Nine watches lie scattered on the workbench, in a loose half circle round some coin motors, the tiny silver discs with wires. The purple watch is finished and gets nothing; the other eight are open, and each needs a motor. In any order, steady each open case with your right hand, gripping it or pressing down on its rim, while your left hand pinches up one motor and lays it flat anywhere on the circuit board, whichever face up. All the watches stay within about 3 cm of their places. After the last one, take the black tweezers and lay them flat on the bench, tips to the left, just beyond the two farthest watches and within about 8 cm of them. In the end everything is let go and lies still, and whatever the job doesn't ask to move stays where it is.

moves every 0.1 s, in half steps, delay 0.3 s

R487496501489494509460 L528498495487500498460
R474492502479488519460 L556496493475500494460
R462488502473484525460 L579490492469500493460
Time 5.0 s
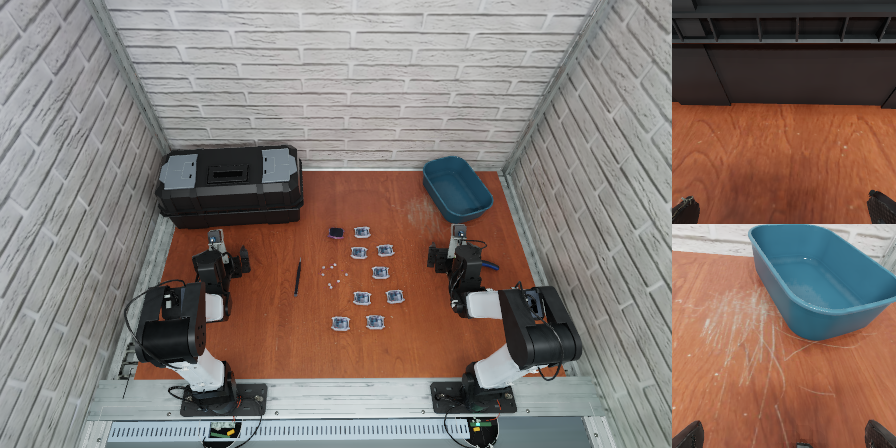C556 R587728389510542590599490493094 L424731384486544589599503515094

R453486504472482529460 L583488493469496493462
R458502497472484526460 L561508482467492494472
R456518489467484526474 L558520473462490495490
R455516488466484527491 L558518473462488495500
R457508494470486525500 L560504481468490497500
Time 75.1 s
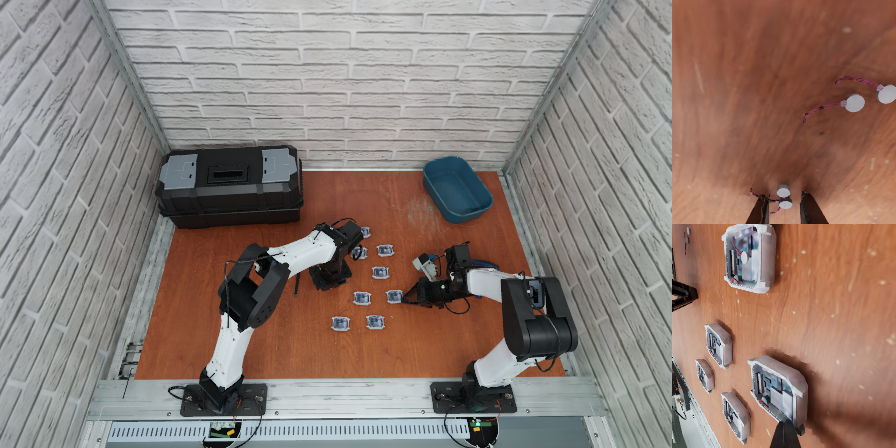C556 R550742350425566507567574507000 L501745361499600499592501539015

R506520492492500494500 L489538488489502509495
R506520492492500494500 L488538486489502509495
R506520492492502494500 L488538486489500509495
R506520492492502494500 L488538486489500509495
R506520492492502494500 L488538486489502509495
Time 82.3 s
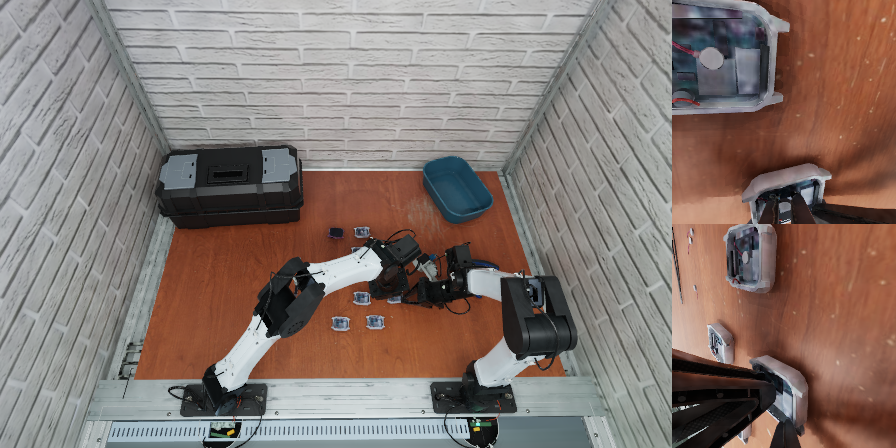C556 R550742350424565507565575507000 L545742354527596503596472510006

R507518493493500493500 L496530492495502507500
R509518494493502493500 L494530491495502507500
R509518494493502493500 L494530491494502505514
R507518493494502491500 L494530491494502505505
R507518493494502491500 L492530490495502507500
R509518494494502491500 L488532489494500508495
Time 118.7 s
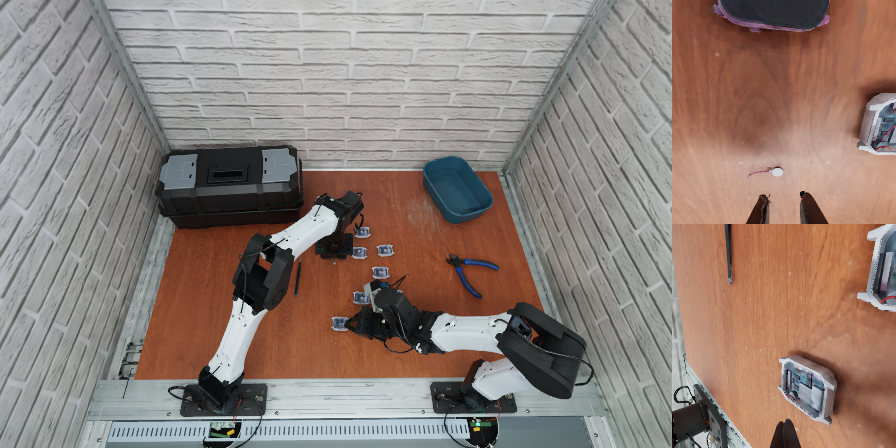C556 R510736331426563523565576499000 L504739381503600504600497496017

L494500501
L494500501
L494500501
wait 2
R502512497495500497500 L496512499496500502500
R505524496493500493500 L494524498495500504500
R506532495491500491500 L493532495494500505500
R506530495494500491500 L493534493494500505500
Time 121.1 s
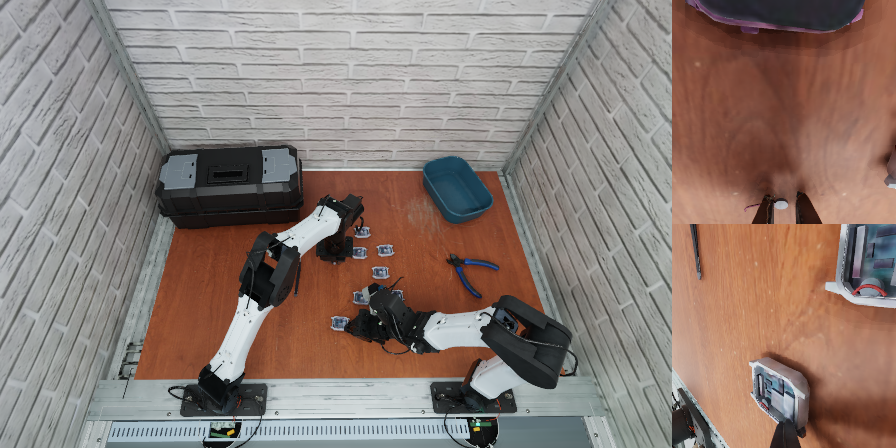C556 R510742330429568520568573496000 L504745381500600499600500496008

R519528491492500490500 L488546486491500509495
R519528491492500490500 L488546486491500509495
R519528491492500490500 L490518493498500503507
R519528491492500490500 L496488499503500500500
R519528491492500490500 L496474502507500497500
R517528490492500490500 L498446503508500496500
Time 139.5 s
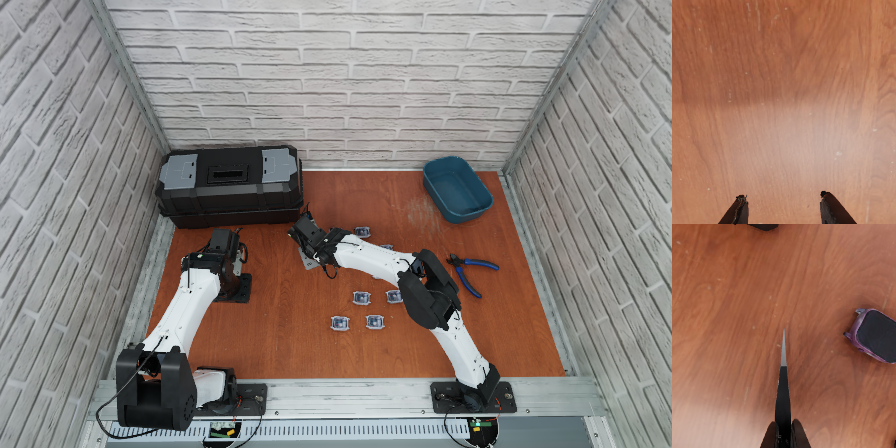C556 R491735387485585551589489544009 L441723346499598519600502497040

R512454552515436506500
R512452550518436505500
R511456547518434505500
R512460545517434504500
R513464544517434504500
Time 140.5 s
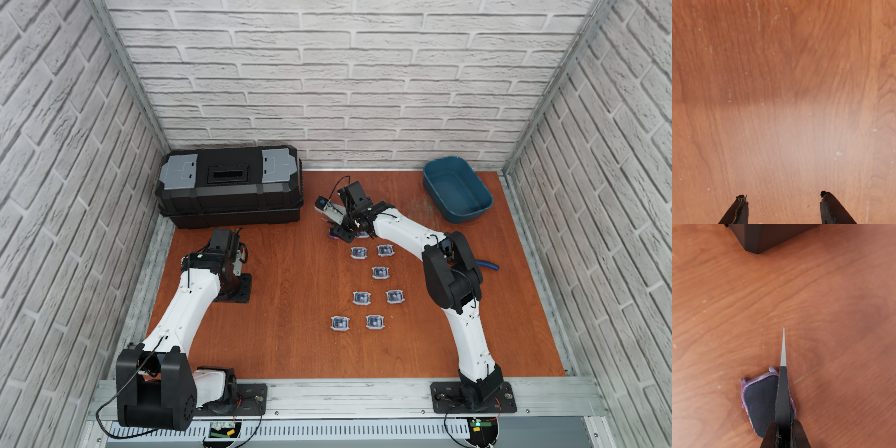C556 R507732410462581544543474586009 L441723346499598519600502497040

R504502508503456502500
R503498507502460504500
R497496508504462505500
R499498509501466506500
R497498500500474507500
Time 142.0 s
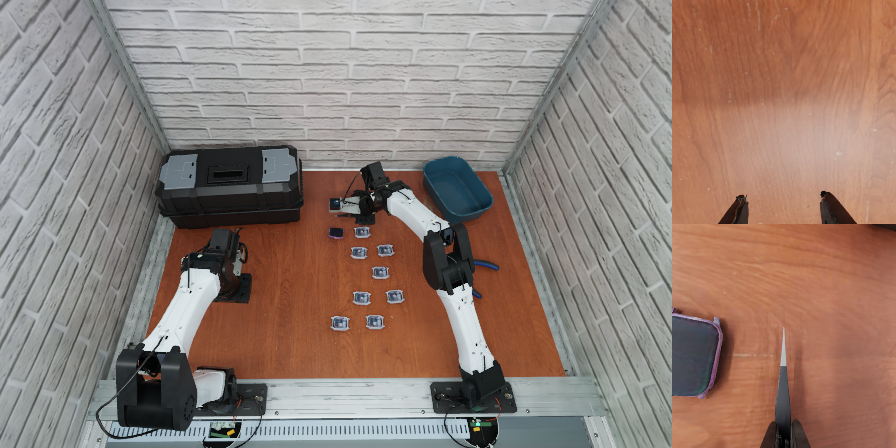C556 R515738421453584529495465594009 L441723346499598519600502497040

R490490493496494512500
R490490493496496512500
R490490493496496512500
R490490493496496512500
R492490494496496512500
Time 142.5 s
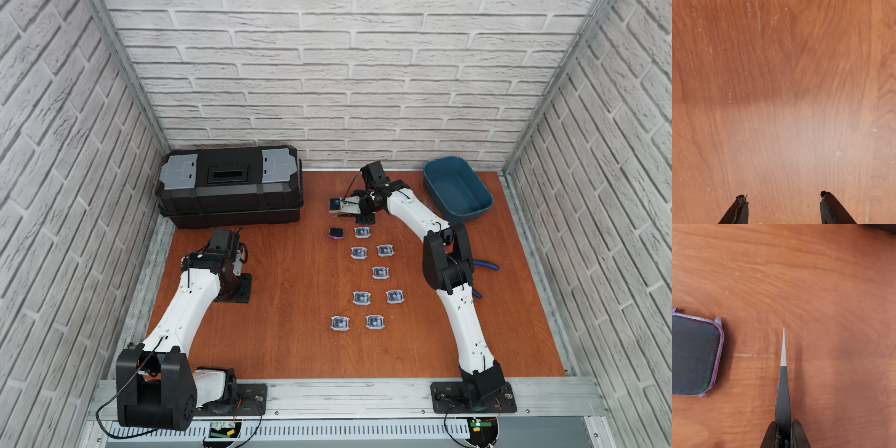C556 R514738421453583528494465593009 L441723346499598519600502497040

R492490494496496512500
R492492494496496512500
R493492495498496510500
R493492495498496510500
R493492495497498508500
R493492495497498508500
R493494495497498508500
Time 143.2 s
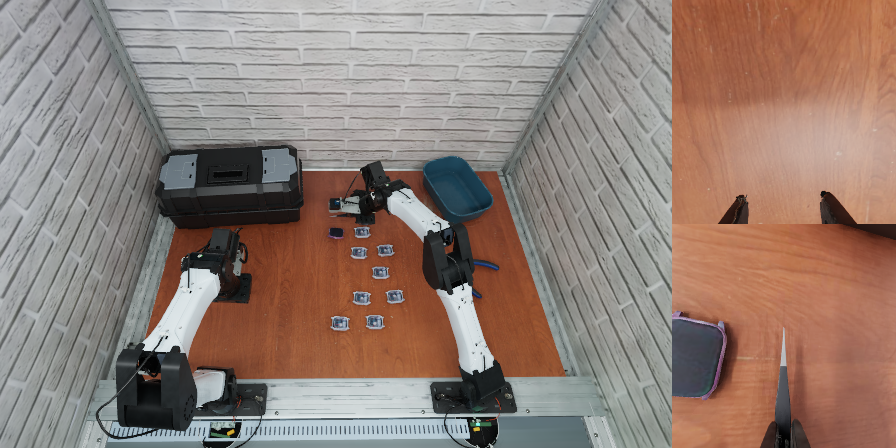C556 R514737420451583527494466594009 L441723346499598519600502497040

R495492497497498508500
R495492497497498508500
R495492497499498509500
R495492497497496508500
R493492495497496508500
R493492495497498508500
R492492497499498509500
R492492497499498509500
R493508495494498508500
R495522494493498507500
R496534492491498506500
R495542489489498505500
R495536489489498505500
R496528492491498506500
R496522492493498507500
R496520492493498507500
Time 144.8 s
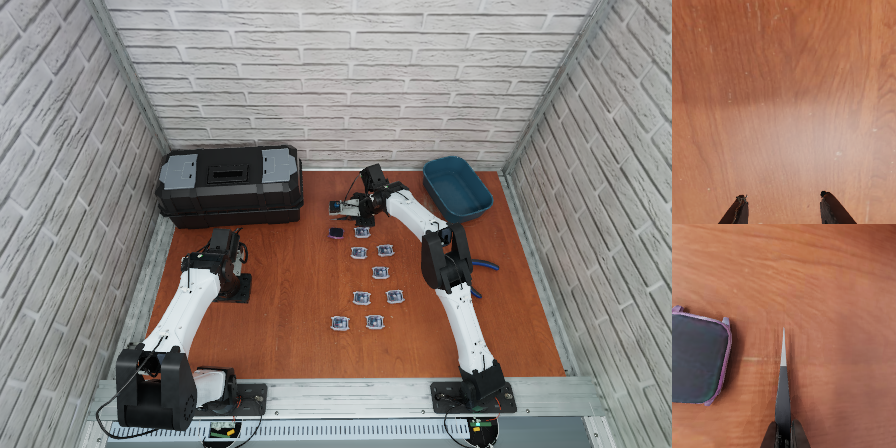C556 R514742419452584525494469595009 L441723346499598519600502497040

R496526492491498506500
R497530490491498506500
R497534490490498503500
R500538490492498501500
R501538491492500501500
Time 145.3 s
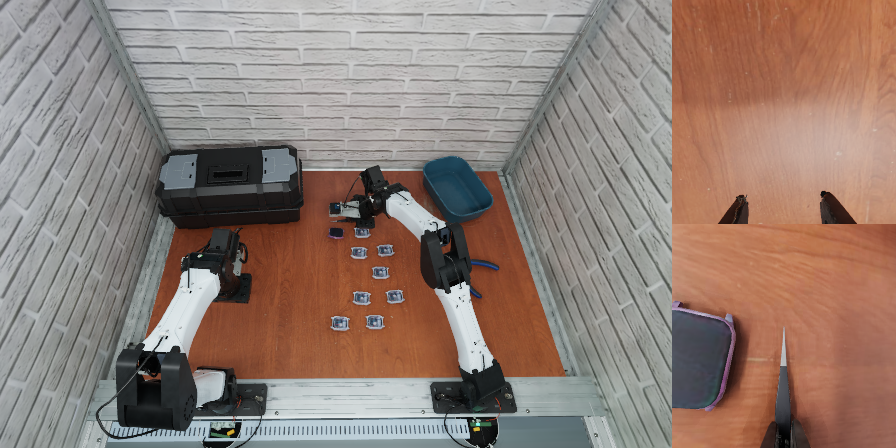C556 R514743419452584524494470595009 L441723346499598519600502497040

R501538491492500501500
R501538491492500501514
R501538491492500501512
R502540490490500500508
R504542483487500498500
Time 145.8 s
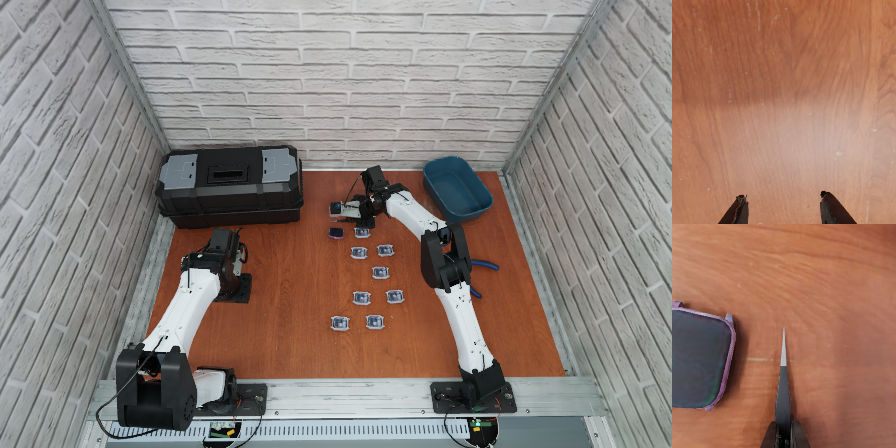C556 R514743420451584524494469595013 L441723346499598519600502497040

R504542483487500498500
R505542482487500498500
R504510488493500500500
R503478492499500502500
R502438494500500503500
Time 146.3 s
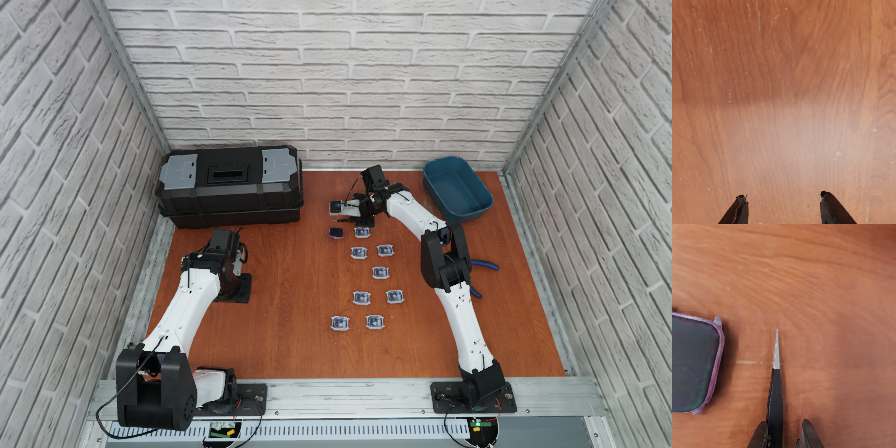C556 R514743421450583525494468595020 L441723346499598519600502497040

R502398494502500504500
R511376491504500505520
R522362489508500506520
R547376472505500506511
R559382461507498507500
R563402463507498507500
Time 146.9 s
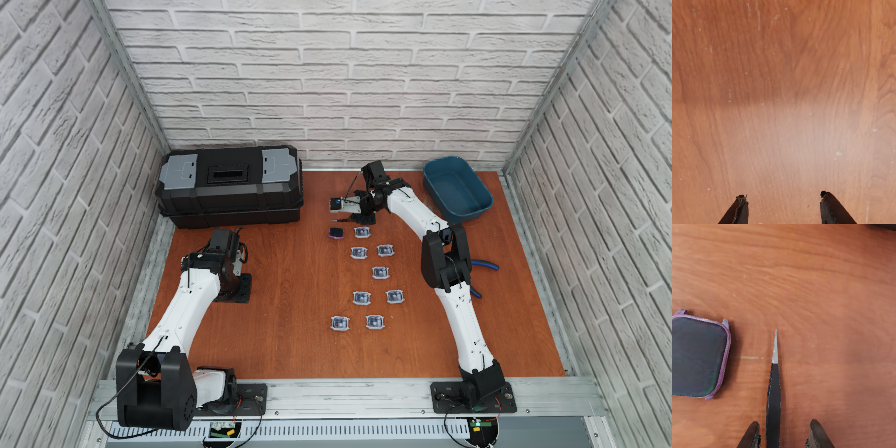C556 R515736419451584523494471595039 L441723346499598519600502497040

R559418465507498507500
R545430468509496509500
R539440466508496510500
R527436472509494511500
R513434485514494512500
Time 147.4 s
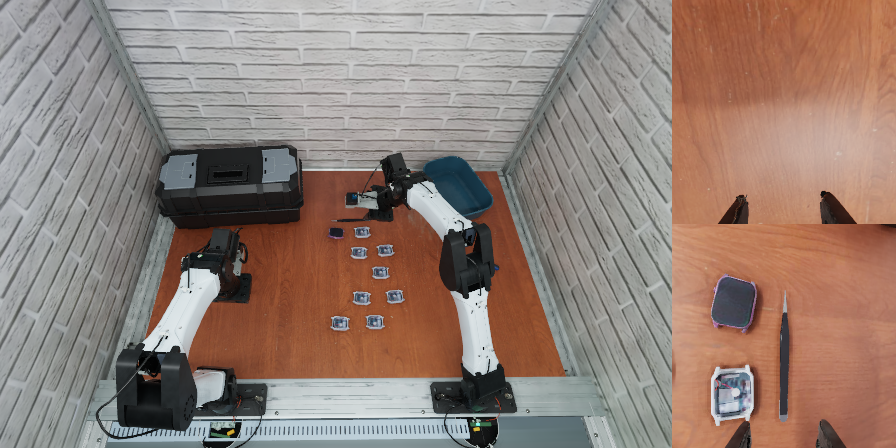C556 R527727414452585524496471596040 L441723346499598519600502497040

R508434489514494512500
R508438489512494511500
R511442488511496512500
R512442489509496511500
R511444488509496511500
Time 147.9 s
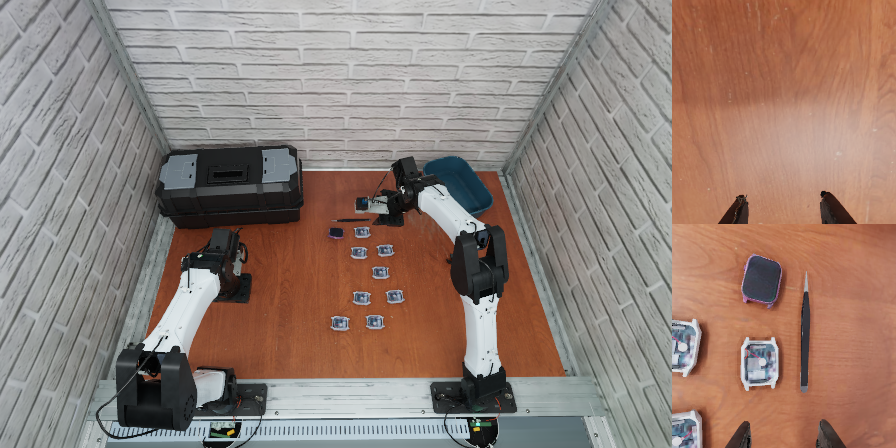C556 R533725409452585522494472596040 L441723346499598519600502497040

R508442489510496510500
R508444486510496510500
R502444487509496511500
R499446492509496511500
R495448497509498511500
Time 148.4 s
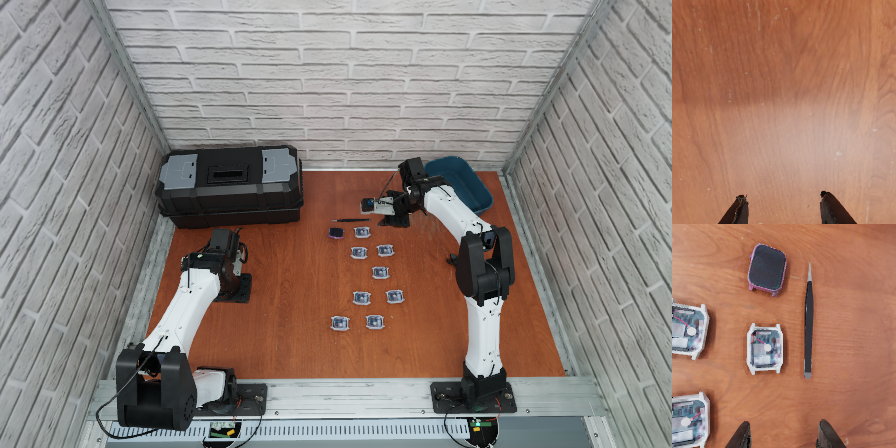C556 R536724407452585522494472596040 L441723346499598519600502497040

R493448495510498510500
R493448495510498510500
R493448495509498511500
R495448497510498510500
R493448495510498510500
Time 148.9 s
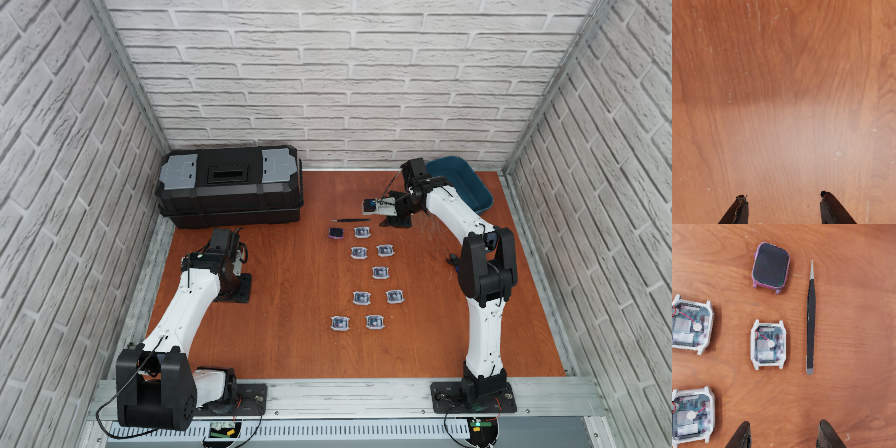C556 R537724407452585522494471596040 L441723346499598519600502497040

R492448497510498510500
R494446498510498510500
R494446498510498510500
R494446498510498510500
R494446498510498510500
R494446498510498510500
R494446498510498510500
R494452498509498509500
R494468498504498508500
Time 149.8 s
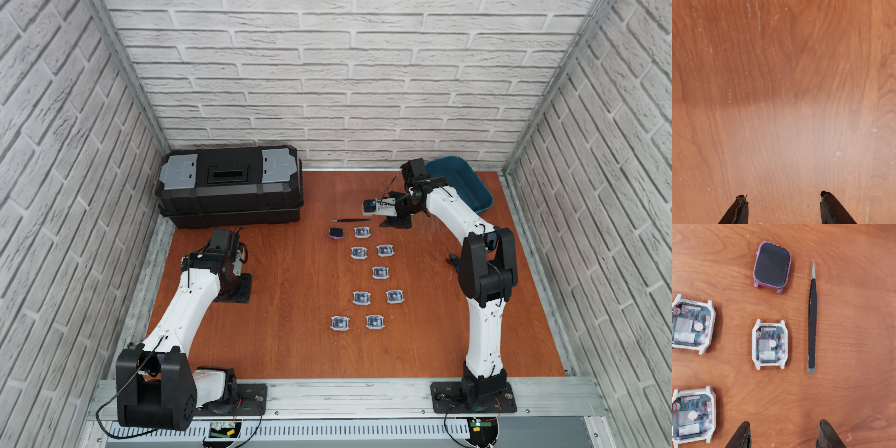C556 R537723407452585523494471596040 L441723346499598519600502497040

R498490499
hold
R500506500
R500506500
R500506500
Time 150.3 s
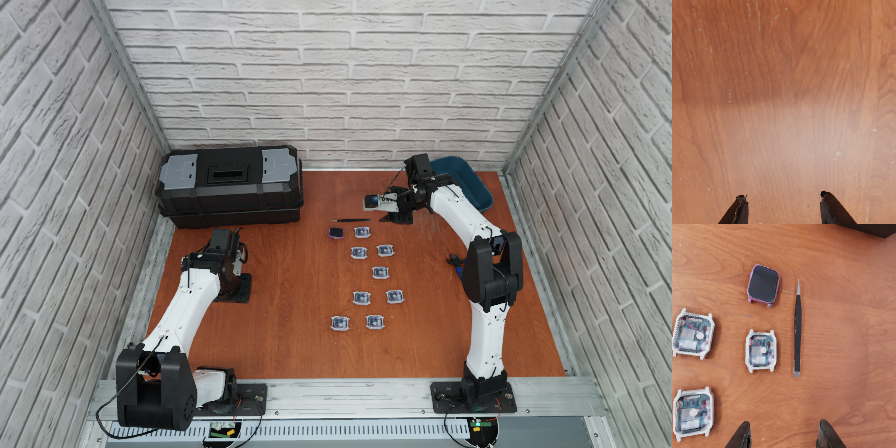C556 R536717406448582526494467594040 L441723346499598519600502497040

R500506500
R500506500
R500506500
R500506500
R500506500
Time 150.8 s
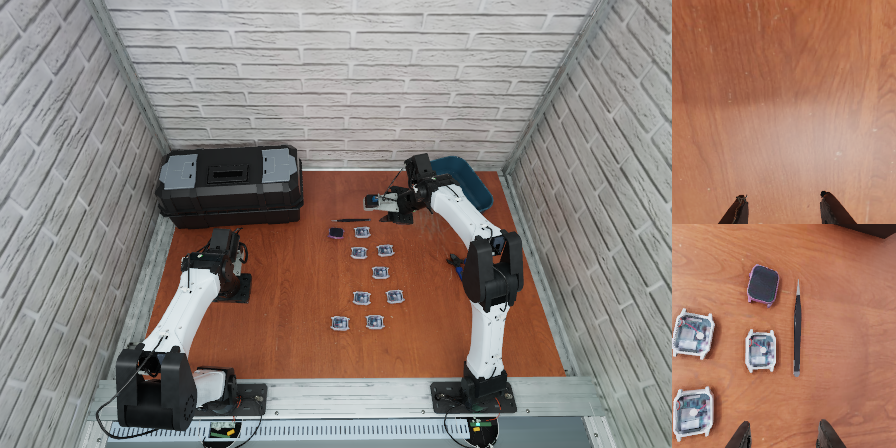C556 R536717406448581526494467594040 L441723346499598519600502497040

R500506500
R502506501
R502506501
R500506500
R500506500
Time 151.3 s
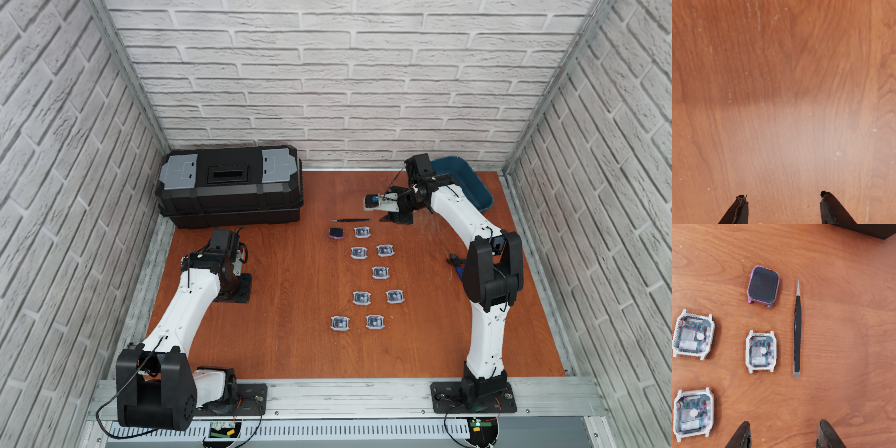C556 R536716406448581525494467594040 L441723346499598519600502497040

R500506500
R500506500
R500506500
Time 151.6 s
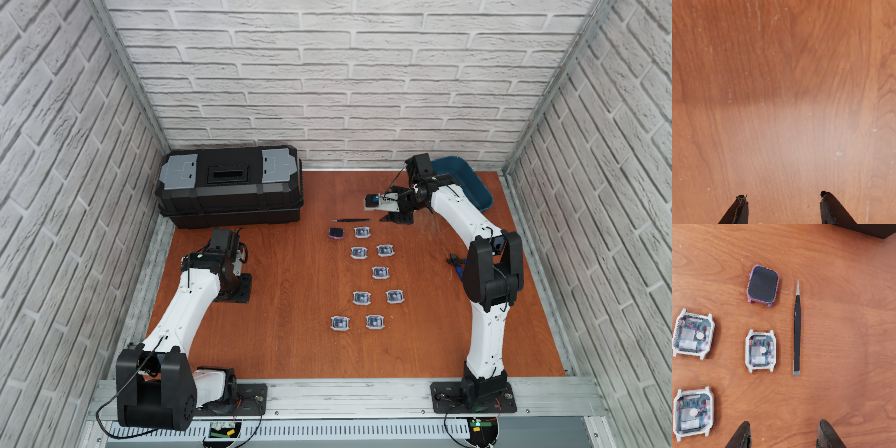C556 R536716406448581526495467594040 L441723346499598519600502497040

done
